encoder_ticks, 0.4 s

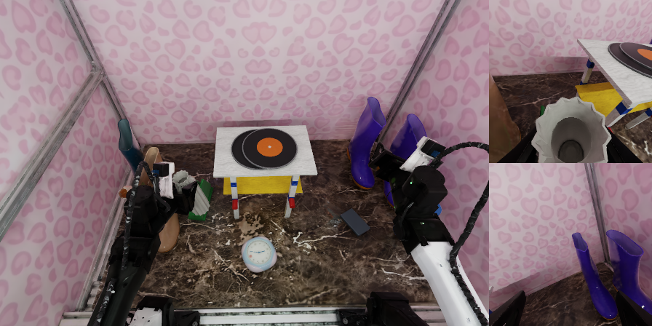R joints -2 52 47 1 11 20, 346 -352 357, 97 -23 -7, -24 -91 -33, 93. L joints -4 47 40 -11 15 -7, 311 234 283, 90 -33 -29, -29 -94 19, 61. Camera -119 55 892, 64 1 -77, -1 -100 -2
2022,2636,2587,2065,2173,2276,93,2000,2579,2506,1926,2220,1974,61

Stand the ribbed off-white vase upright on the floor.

2022,2636,2587,2065,2173,2276,93,1841,2393,2310,1875,2070,2040,20
